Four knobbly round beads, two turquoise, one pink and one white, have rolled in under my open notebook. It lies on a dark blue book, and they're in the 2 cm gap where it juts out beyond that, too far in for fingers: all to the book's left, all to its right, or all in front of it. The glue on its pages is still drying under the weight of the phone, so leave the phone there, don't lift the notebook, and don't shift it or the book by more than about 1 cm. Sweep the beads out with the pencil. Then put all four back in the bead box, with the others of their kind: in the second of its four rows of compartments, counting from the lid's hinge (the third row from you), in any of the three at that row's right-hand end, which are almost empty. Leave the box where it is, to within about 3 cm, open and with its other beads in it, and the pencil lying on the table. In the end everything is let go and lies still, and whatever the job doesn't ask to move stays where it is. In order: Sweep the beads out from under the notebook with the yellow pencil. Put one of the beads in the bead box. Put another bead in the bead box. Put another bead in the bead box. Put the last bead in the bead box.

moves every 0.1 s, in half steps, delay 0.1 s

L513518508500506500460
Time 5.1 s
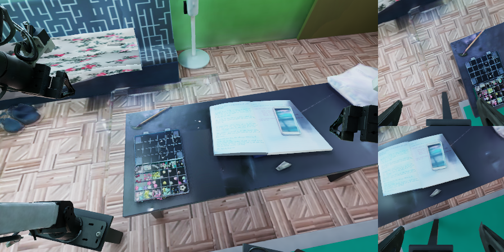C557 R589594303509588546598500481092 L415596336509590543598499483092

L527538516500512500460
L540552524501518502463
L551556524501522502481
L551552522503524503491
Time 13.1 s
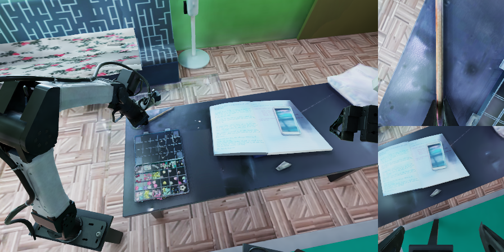C557 R589594303509588546598500481092 L459667359527595516560496420008

L581470543508520497493
L556476531508514497493
L557478533508516497493
L564478534507520495493
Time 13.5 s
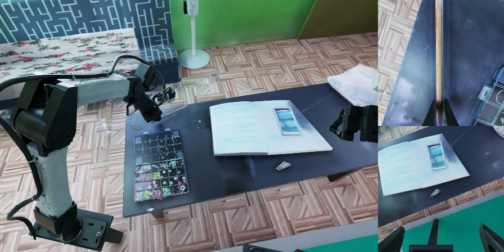C557 R589594303509588546598500481092 L470666362528595513553496415008

L578480540509524495493
L566480529509522495493
L554484525507518495493
L546486526508512497493
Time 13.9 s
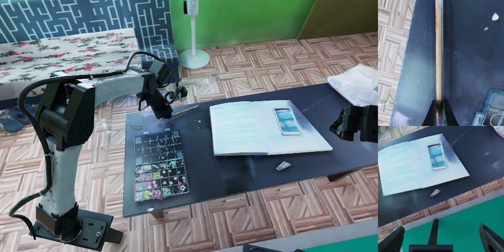C557 R589594303509588546598500481092 L481666366529595510544496410008

L542490527508510497493
L537490521506510498493
L529488521506508498493
L522488520506506498493
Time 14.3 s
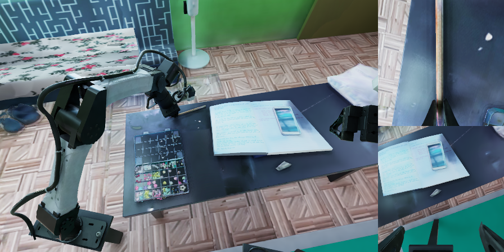C557 R589594303509588546598500481092 L487668368530595508540496408008

L519490517506506498493
L516492515506506500493
L516492515504506501493
L516494515504506501493
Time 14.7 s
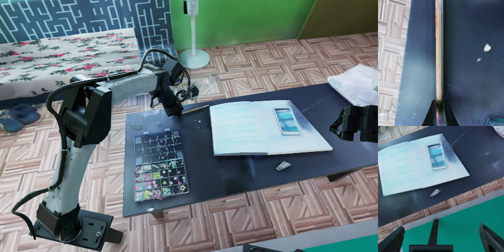C557 R589594303509588546598500481092 L490668369530595508538496408008

L512494515506504500493
L504492511506504500493
L502492510
L500492511
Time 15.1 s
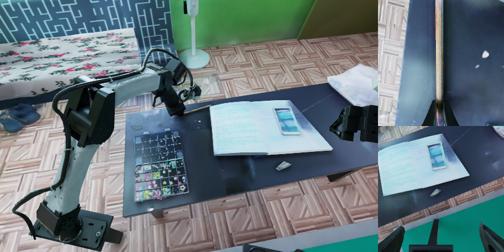C557 R589594303509588546598500481092 L492668370530595508537496407008

L500492511
L500492511
L500492511
L500492511
L499492509
L500492506
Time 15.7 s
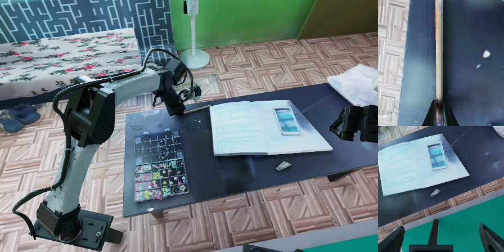C557 R589594303509588546598500481092 L492668370530595508535497407008

L499494504
L499494504
L499494504
L501494504
L501494504
L501494504
L501494502
L499496503
L499496503
hold
L500496500
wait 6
L507498495501500502493
L512498491501502504493
L522500484505504507493
L533500473505508509493
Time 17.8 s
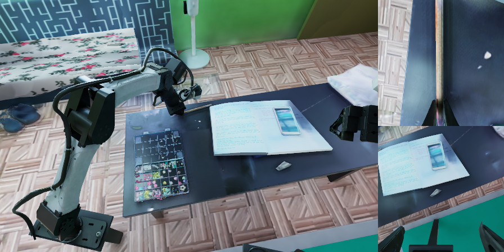C557 R589594303509588546598500481092 L493668370529595510535499406008

L542502463505512507493
L544502463505512507493
L541502462502512506493
L541502460502512506493
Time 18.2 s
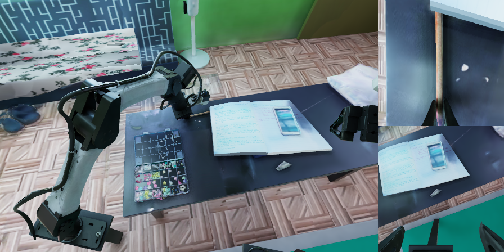C557 R589594303509588546598500481092 L500668365527596510529502404008

L541500460501512504493
L539500460501510504493
L532502465501512504493
L529502468503516503493
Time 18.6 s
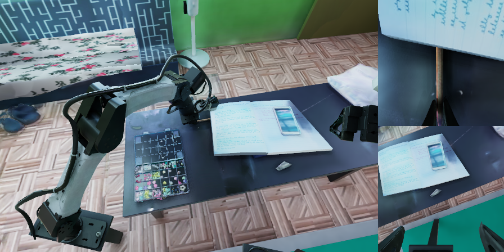C557 R589594303509588546598500481092 L506668359527596509522503402008

L524502472506522504493
L520502474506526506493
L512502481506522504493
L511502483506524504493
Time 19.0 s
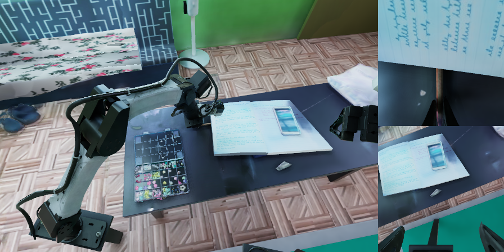C557 R589594303509588546598500481092 L510668355527596508513504401008

L509502484506526506493
L511502483506524504493
L512502481508526505493
L512502481508528505493
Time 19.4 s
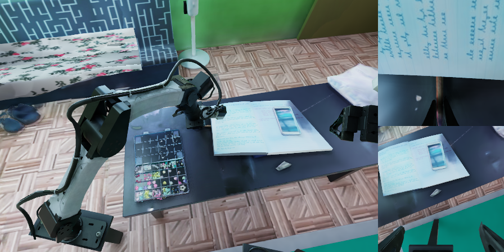C557 R589594303509588546598500481092 L511668354528596508503507400008

L510502481508528505493
L508502482506528506493
L505502485506520504493
L502502489503514503493
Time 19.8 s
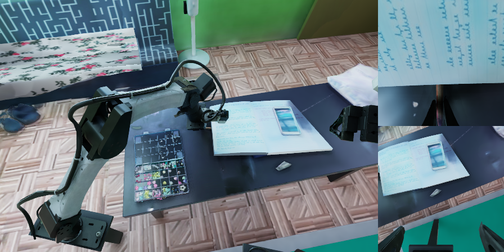C557 R589594303509588546598500481092 L513668352528596508492510401008

L500504489501508504493
L500504489501506504493
L500504489501506504493
L498504490501506504493
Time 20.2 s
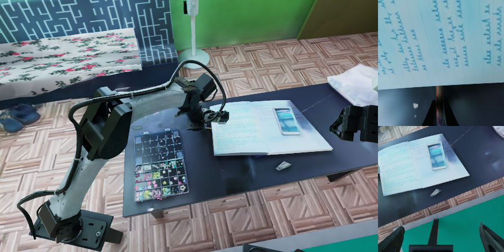C557 R589594303509588546598500481092 L513668352528596508489511401008

L498504490499504504493
L497504492
L496504495
L495502498
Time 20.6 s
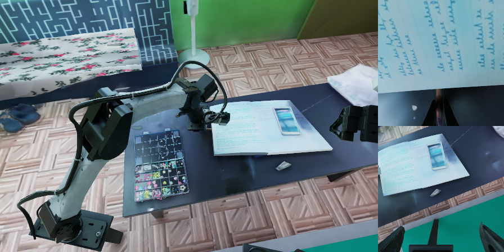C557 R589594303509588546598500481092 L514668351527596508487512402008

L495502498
hold
L498500490
L499498479
L501498468
L498498460496500501493
L499496462
L500494464496496499493
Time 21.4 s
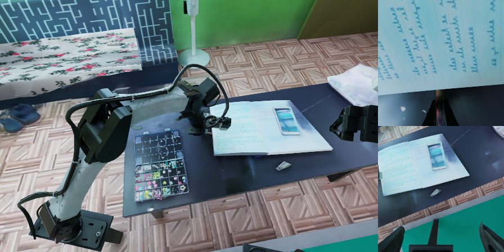C557 R589594303509588546598500481092 L514668346525597507484511402008

L500494464497494497493
L500494460497494497493
L500494458497492497493
L500494460497492497493
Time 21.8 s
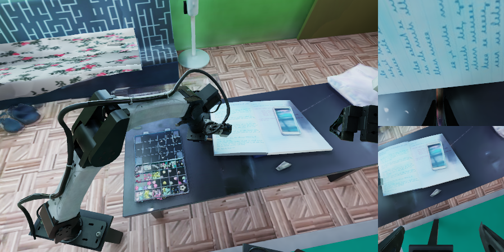C557 R589594303509588546598500481092 L513668339524597505483509402008

L501494461498492494493
L501494461498492494493
L500492460497492497493
L500492460497492497493
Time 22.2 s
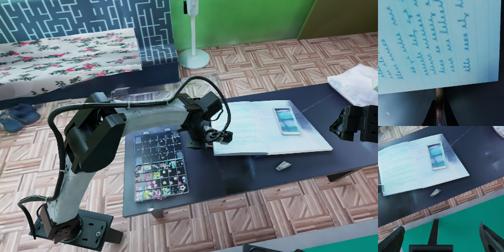C557 R589594303509588546598500481092 L513668332523597504483508402008

L500492460496492495493
L501494461498492494493
L501494461498492494493
L501492461496490495493
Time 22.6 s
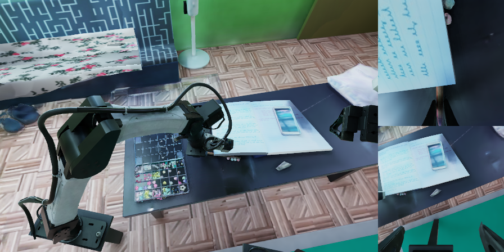C557 R589594303509588546598500481092 L513668325523597503483507402008

L501492461496488495493
L502492463496488495493
L502494463498488494493
L502494463498488494493
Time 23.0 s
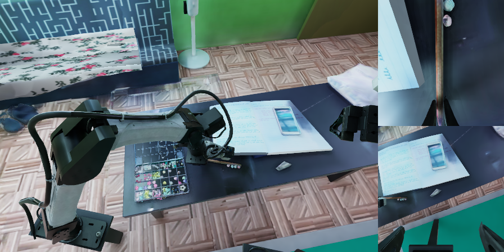C557 R589594303509588546598500481092 L512668318522597502484506401008

L500492466496486495493
L502492470497486497493
L503494484498488494493
L501494502498486494493
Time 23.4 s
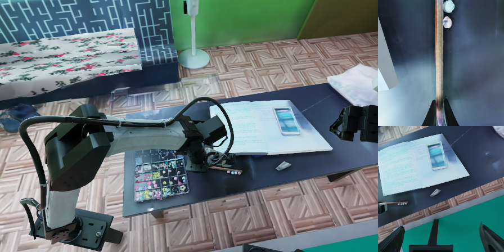C557 R589594303509588546598500481092 L512668312522598502486505401008

L499496515496484495493
L500496523497484497493
L502496523497484497493
L501498527497484497493
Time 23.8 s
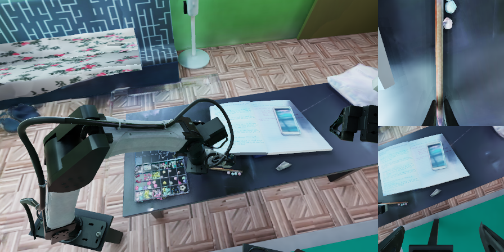C557 R589594303509588546598500481092 L512668311522598502489504401008

L501502533494484496493
L502504535494482496493
L504508528495486498493
L504510518495488498493
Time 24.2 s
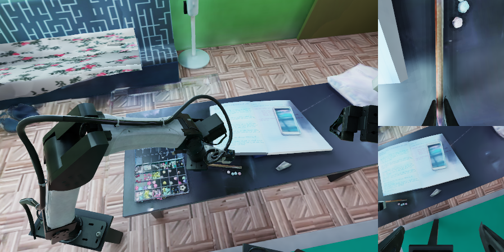C557 R589594303509588546598500481092 L512667314522597503492505400008

L503512514493490498493
L503514514493490498493
L503512514495490498493
L503512514495490498493
L504510511495492498493
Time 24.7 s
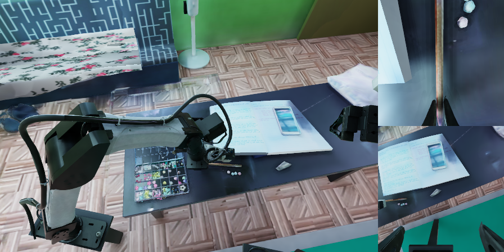C557 R589594303509588546598500481092 L512668315522598502494504400008

L506504506497496497493
L505502502
hold
hold
